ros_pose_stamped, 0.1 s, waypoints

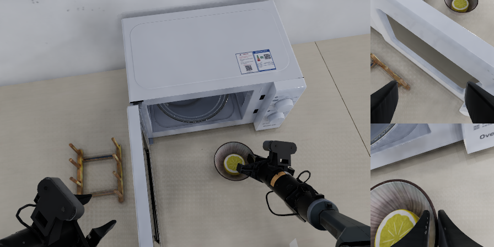R 305 -285 75, 70 17 -69, -13 -93 -36, 7. L 194 105 282, 36 -53 -77, -81 -58 1, 66. Camera 77 -49 886, 41 -7 -91, -18 -98 0
right_pose: {position: {x: 0.3055, y: -0.2846, z: 0.0750}, orientation: {x: -0.911, y: 0.129, z: -0.364, w: 0.144}}
right_gripper: {position: 0.0065}
left_pose: {position: {x: 0.1938, y: 0.1049, z: 0.2824}, orientation: {x: 0.837, y: -0.428, z: 0.299, w: 0.161}}
left_gripper: {position: 0.0665}

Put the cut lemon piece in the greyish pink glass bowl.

right_pose: {position: {x: 0.3078, y: -0.2835, z: 0.0566}, orientation: {x: -0.901, y: 0.111, z: -0.384, w: 0.167}}
right_gripper: {position: 0.0000}
left_pose: {position: {x: 0.1781, y: 0.1641, z: 0.2452}, orientation: {x: 0.878, y: -0.341, z: 0.313, w: 0.124}}
left_gripper: {position: 0.0660}
